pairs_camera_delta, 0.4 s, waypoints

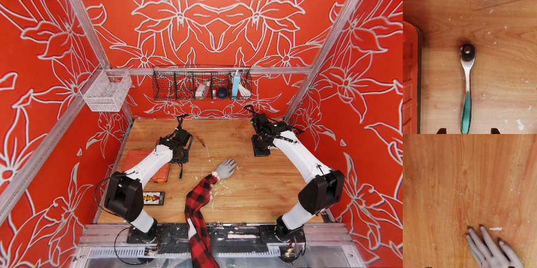R 284 82 836, 7 39 92, 5 92 -39, 56. L -115 136 874, -1 34 94, 100 -3 2, 33. Camera 882, 0 -64 -77

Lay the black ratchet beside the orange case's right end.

done
